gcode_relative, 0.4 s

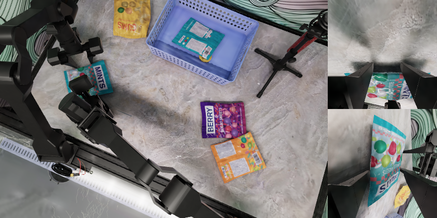R 231 316 41, 52 57 -64, 40 49 77, 65. L 313 401 14, -23 -18 -96, 63 -77 0, 52. Camera 148 -1 761, 17 8 -98, 40 -92 0

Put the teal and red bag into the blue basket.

T1 G91 G1 X3.5 Y4.4 Z14.0 A5.3 B-4.4 C1.0 S64.9
